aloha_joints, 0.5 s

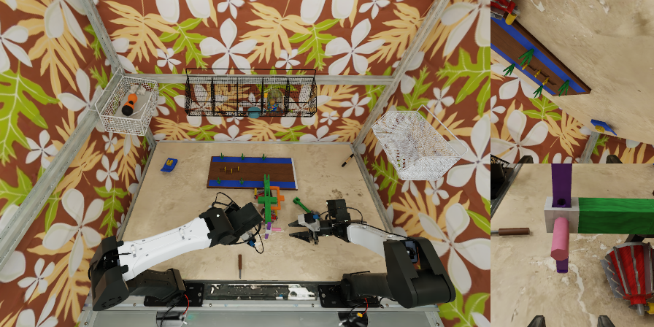R joints 7 78 24 -7 -69 -62, 203 -120 90, 5 95 -32, 100 -4 3, 34. L joints -61 74 60 -54 -41 80, 232 117 177, 70 8 -71, -55 70 -46, 49. Camera -109 64 874, 63 0 -78, 0 -100 1
[-1.062, 1.298, 1.048, -0.946, -0.715, 1.396, 0.53, 0.116, 1.356, 0.422, -0.123, -1.213, -1.080, 0.37]

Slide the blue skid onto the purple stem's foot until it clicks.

[-0.768, 1.160, 0.903, -0.780, -0.466, 1.327, 0.78, 0.105, 1.335, 0.411, -0.147, -1.276, -1.077, 0.37]
